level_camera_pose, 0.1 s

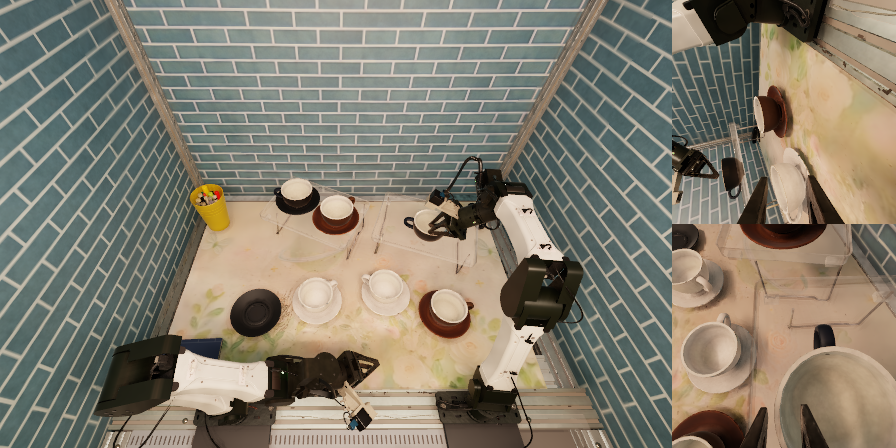R 285 674 556, -65 72 23, 34 0 94, 26. L 88 769 202, 87 41 29, -39 91 -13, 27. Camera 892, 0 76 65, 100 0 0
R571668389435572523534500594026 L522692301587541529461591487027

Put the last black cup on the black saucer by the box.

R571668389435572524534499594026 L522692301587541528461591487028
